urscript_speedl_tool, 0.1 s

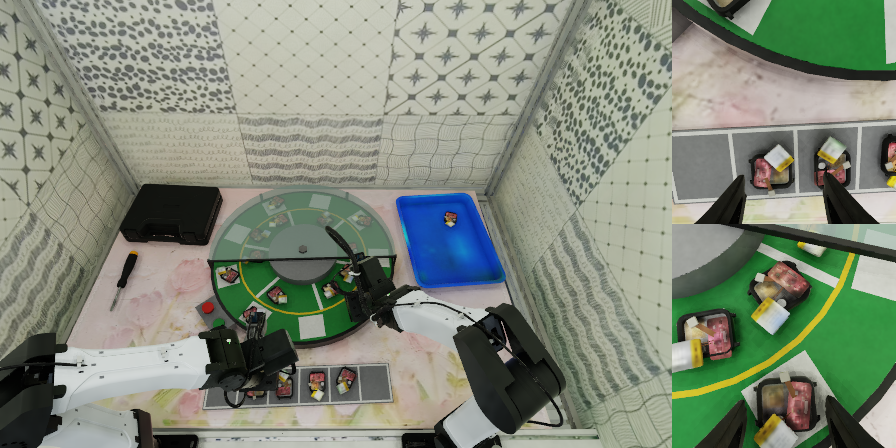R 74 825 431, -17 84 51, 95 0 32, 56. L -154 811 251, 2 96 28, 100 -2 0, 55. Camera 874, 1 77 63, 100 -1 0

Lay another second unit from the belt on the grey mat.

speedl(in_tool([0.067, 0.044, -0.042, -0.07, 0.03, 0.12]), a=5) # right
rq_move(96) # right
speedl(in_tool([0.056, 0.026, -0.007, -0.02, -0.07, 0.35]), a=5) # left
rq_move(102) # left
